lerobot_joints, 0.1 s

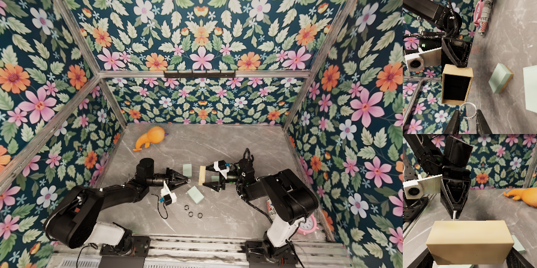R joints 22 101 29 65 -65 -5, 261 -34 155, 4 100 -5, 100 -4 -2, 76. L joints -20 83 25 34 63 99, 238 59 152, 10 -98 -19, -22 17 -96, 19. Camera -103 -46 853, 67 5 -74, 4 -100 -3
{"right_j1.pos": 22.2, "right_j2.pos": 100.7, "right_j3.pos": 28.8, "right_j4.pos": 65.4, "right_j5.pos": -65.5, "right_j6.pos": -4.7, "right_grip.pos": 82, "left_j1.pos": -20.2, "left_j2.pos": 82.7, "left_j3.pos": 24.9, "left_j4.pos": 34.1, "left_j5.pos": 62.6, "left_j6.pos": 99.5, "left_grip.pos": 20}

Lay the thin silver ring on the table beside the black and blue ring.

{"right_j1.pos": 22.2, "right_j2.pos": 100.7, "right_j3.pos": 28.8, "right_j4.pos": 65.4, "right_j5.pos": -65.5, "right_j6.pos": -4.7, "right_grip.pos": 80, "left_j1.pos": -18.8, "left_j2.pos": 81.1, "left_j3.pos": 24.3, "left_j4.pos": 14.6, "left_j5.pos": 59.8, "left_j6.pos": 101.3, "left_grip.pos": 16}
